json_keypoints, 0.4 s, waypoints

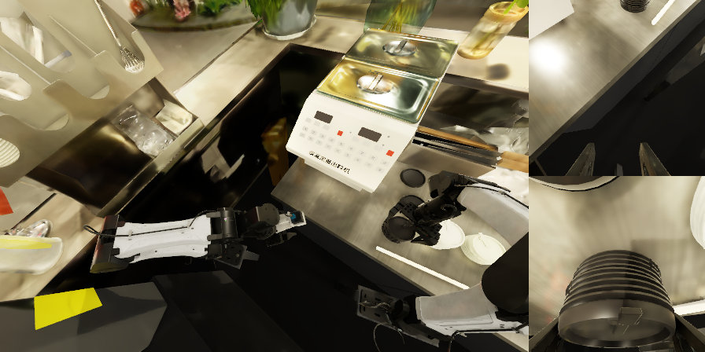R 259 -314 46, -25 18 -95, -60 -80 1, 93. L 141 49 128, 30 -62 -73, -90 -44 0, 42. Camera 34 15 729, 40 27 -88, 30 -94 -15
{"right": {"points": [288.7, -335.6, 159.9, 292.7, -268.3, 45.6, 224.5, -359.0, 46.1]}, "left": {"points": [104.0, 123.1, 215.5, 112.7, 35.4, 128.3, 168.4, 62.6, 128.6]}}

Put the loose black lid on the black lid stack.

{"right": {"points": [302.5, -338.3, 204.9, 314.0, -277.4, 87.3, 247.3, -370.6, 88.2]}, "left": {"points": [104.0, 123.0, 215.5, 112.5, 35.2, 128.5, 168.6, 62.5, 128.8]}}
